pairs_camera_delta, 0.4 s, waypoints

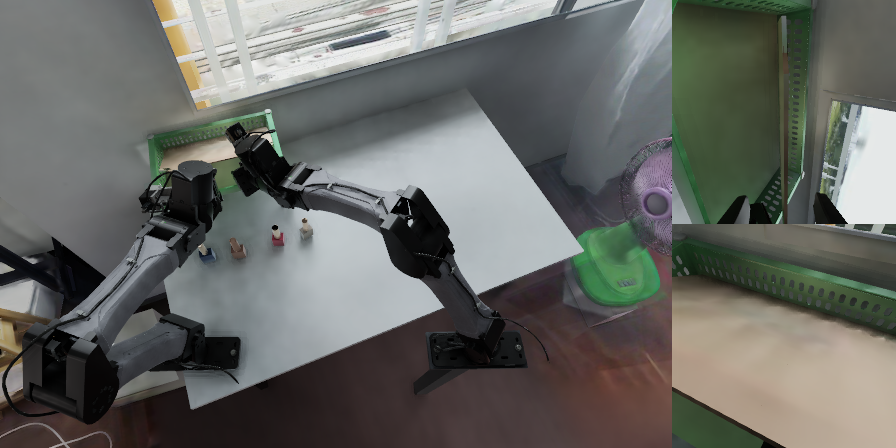R -212 -139 948, -53 -33 78, 77 -57 29, 0. L -289 -109 877, -21 -55 81, -13 -80 -58, 41. Camera 937, -1 -47 -88

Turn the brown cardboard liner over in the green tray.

R: position x=+1 y=+0 z=-10 rotation rx=+0.2 ry=+0.0 rz=+0.0 | L: position x=-4 y=-23 z=+31 rotation rx=-1.6 ry=+0.1 rz=-0.6 grip=-1
